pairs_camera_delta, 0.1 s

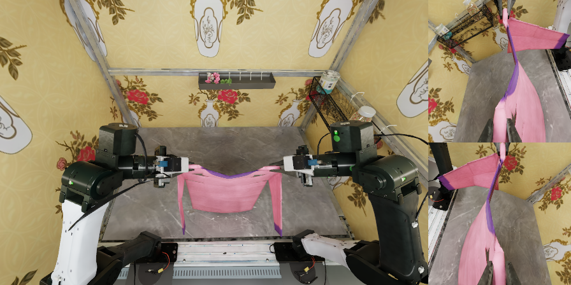R 168 71 490, -87 12 47, -2 -98 22, 11. L -69 67 485, 88 6 48, 3 98 -19, 12. Camera 877, 0 -64 -77

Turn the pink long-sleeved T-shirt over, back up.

R: position x=-3 y=-10 z=+4 rotation rx=+1.5 ry=+0.3 rz=+0.3 grip=-11 | L: position x=+0 y=+0 z=+6 rotation rx=-0.9 ry=-1.2 rz=-0.8 grip=-12
